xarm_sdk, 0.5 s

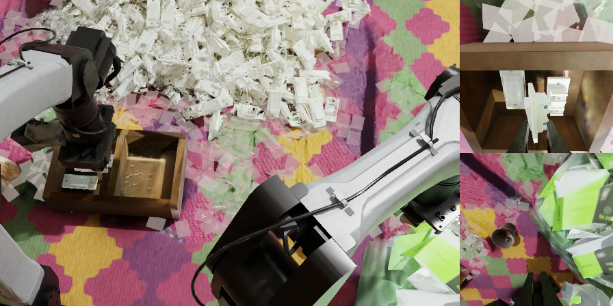R 245 -313 182, -2 2 -100, -57 -82 0, 9. L 259 147 52, -2 -1 -100, 98 21 -2, 20. Camera -86 -175 870, 45 13 -88, 28 -96 0
right.set_servo_cartesian([245.2, -312.6, 181.6, -179.8, 1.3, -35.1])
right.set_gripper_position(83)
left.set_servo_cartesian([259.3, 147.0, 51.7, -178.6, 0.2, 102.2])
left.set_gripper_position(183)

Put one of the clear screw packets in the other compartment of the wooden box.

right.set_servo_cartesian([245.5, -312.7, 181.8, -179.8, 1.2, -35.1])
right.set_gripper_position(78)
left.set_servo_cartesian([261.6, 148.4, 57.9, -180.2, 0.0, 102.0])
left.set_gripper_position(234)
